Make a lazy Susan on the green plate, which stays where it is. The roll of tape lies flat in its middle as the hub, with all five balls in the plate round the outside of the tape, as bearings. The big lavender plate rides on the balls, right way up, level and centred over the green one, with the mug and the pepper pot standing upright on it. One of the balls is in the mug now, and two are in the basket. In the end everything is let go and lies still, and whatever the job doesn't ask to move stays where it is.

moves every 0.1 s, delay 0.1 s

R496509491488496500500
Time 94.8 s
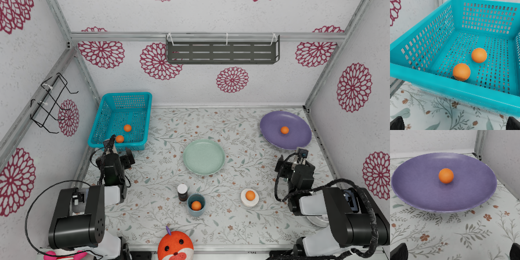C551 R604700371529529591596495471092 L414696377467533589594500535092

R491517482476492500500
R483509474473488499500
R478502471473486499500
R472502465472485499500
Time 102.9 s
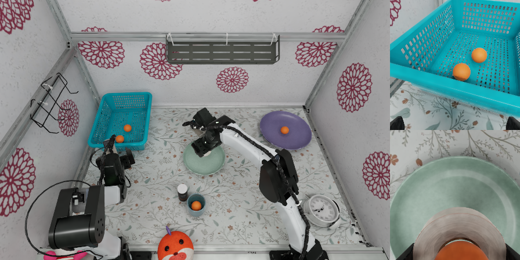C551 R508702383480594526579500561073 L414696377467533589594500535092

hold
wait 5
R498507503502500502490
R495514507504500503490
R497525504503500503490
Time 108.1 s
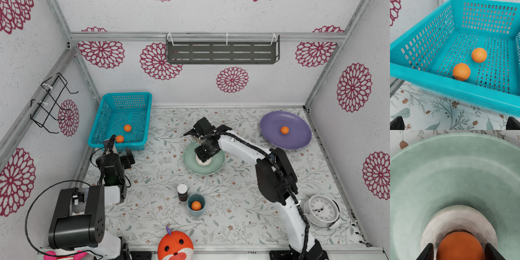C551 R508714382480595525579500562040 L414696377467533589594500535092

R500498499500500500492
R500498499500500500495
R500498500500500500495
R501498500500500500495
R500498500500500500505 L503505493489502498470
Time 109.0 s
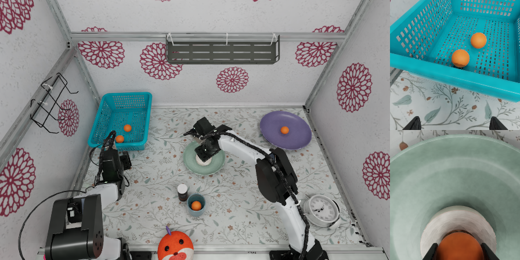C551 R508713383480595526579499562038 L414693376472548583595501532062

R508480490495501497500 L499488505470509493500
R505467496497501498500 L497497508467510493500
R502459503499501500500 L496506510465511492500
R497470519503502502500 L495512509465510492500
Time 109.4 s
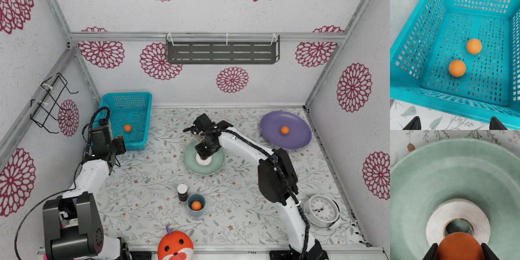C551 R508704383481595526579499562038 L412685384480567571597503525062

R496486532504504503500 L495512508466510492500
R497510541504505503500 L496511507468509493500
R498533546502506502500 L496510506470509493500
R502555534499505500500 L497513502472508493500
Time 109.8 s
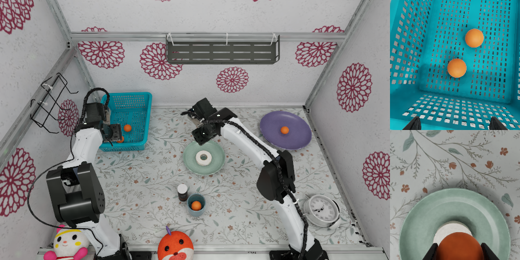C551 R504692393473589536580499560038 L408686394489585552599503517062

R501559524498503500500 L497515499473508493500
R502553512498502499500 L497518499475507493500
R502549508498502499500 L497520501477507494500
R505549504496502498500 L497523505482505495500
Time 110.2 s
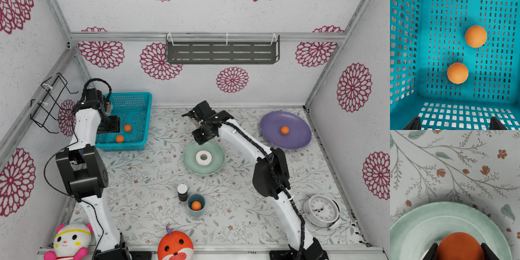C551 R504702397474589536581499559038 L405690402495593536599502510062

R506547502495502497500 L496525508487504496500
R505538503496502498500 L498518500490503497500
R505534503497502498500 L500509493493502497500
R505535502496502498500 L502501488494501498500
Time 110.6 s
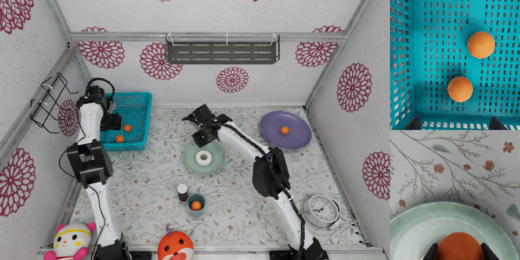C551 R504705397475590536581499559038 L404697407497596528600501508062

R506533502496502498500 L501496489496501498500
R505530503497502498500 L501495491497501498500
R505530503496502498500 L500496492497501498500
R505528502496502498500 L500497493
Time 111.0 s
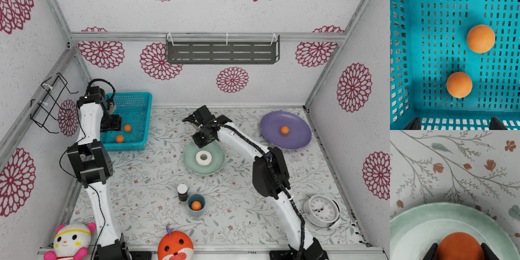C551 R504708397475590535581499559038 L404696405498596527600500507062

R505522501497502498500 L500500495
R504510501 L501503496
R501499501 L501503498
R499495502 L501503500
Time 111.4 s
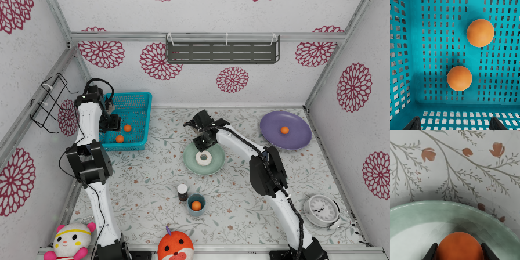C551 R506715397477592533581500558038 L404695404499597525600499507062

R499496501 L500503501
R500496500 L500502501
R500496500
R500496500
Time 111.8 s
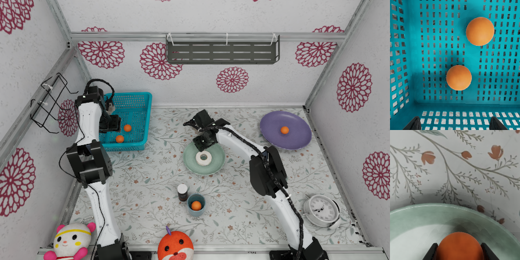C551 R505715397477592533582500558038 L404696404499597524600499507062

R500496500
R500496500
R500496500
R500496500
R500496500500500500515 L499509509504500501500
R500497500500500500515 L498519517507500502500
R500497500500500500510 L500532516505500502500
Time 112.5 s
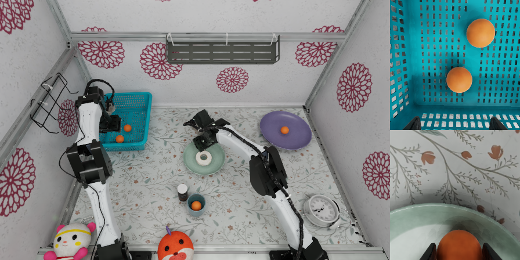C551 R505715397477592533582500558052 L404700405499597524600499507062

R500497500 L502532516506501502500
R504488495498500499500 L503528514505501502500
R507480490497500498500 L504529511503500501500
R508461490498501499500 L505524508502500501500
